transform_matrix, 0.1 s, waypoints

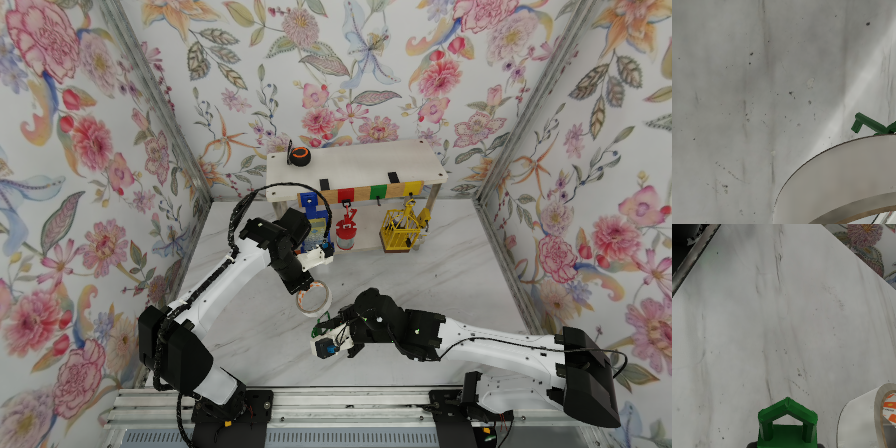R 129 71 192, 16 84 -52, 80 20 57, 22. L 246 118 189, 0 -29 -96, -85 -51 15, 5. Camera -110 31 878, 64 1 -77, 0 -100 -1
right matrix: -0.582 0.798 0.157 0.129 0.507 0.205 0.837 0.071 0.636 0.567 -0.523 0.192; gripper: 0.022
left matrix: 0.533 -0.846 0.005 0.246 -0.809 -0.512 -0.290 0.118 0.248 0.151 -0.957 0.189; gripper: 0.005

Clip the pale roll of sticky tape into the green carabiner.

right matrix: -0.581 0.799 0.155 0.128 0.506 0.206 0.838 0.071 0.637 0.565 -0.524 0.192; gripper: 0.000
left matrix: 0.492 -0.871 0.013 0.248 -0.816 -0.466 -0.342 0.104 0.304 0.158 -0.940 0.187; gripper: 0.000
